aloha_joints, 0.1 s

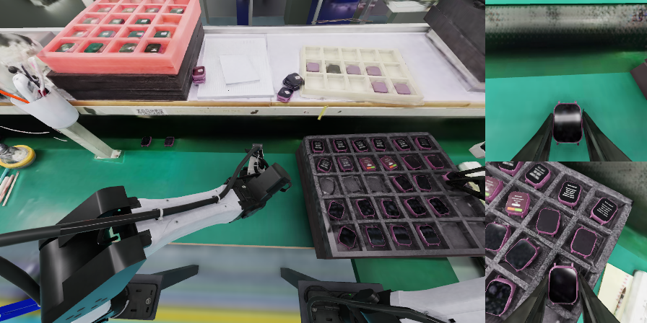R joints -58 131 120 -78 -34 -90, 317 -629 123, 49 29 -82, 54 -84 3, 39. L joints -55 126 81 -8 -37 -41, 377 -68 40, 77 -6 -63, -5 -100 4, 39. Camera 119 -40 565, 48 3 -88, 3 -100 -2
[-0.968, 2.197, 1.407, -0.135, -0.637, -0.714, 0.42, -1.009, 2.288, 2.094, -1.367, -0.590, -1.579, 0.42]

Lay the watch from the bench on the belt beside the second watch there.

[-0.968, 2.197, 1.407, -0.135, -0.638, -0.714, 0.37, -1.009, 2.245, 2.107, -1.369, -0.598, -1.579, 0.37]
